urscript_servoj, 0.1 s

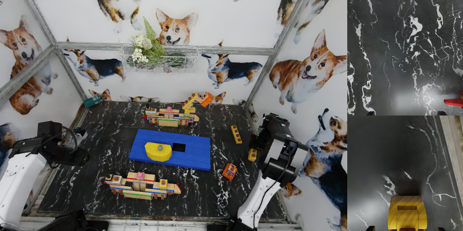R joints -29 126 101 -65 -1 -4, 374 -503 41, 0 0 -100, -39 -92 0, 53. L joints 15 67 60 -63 8 22, 249 342 167, 37 -6 -93, -15 -99 0, 53. Camera -49 -51 803, 65 0 -76, 2 -100 2
servoj([-0.5066, 2.1945, 1.7671, -1.1409, -0.0135, -0.0697]) # right
rq_move(110) # right
servoj([0.2586, 1.1745, 1.0517, -1.0970, 0.1449, 0.3908]) # left
rq_move(109) # left

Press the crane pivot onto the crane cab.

servoj([-0.5084, 2.1982, 1.7155, -1.0771, -0.0129, -0.0643]) # right
rq_move(108) # right
rq_move(107) # left
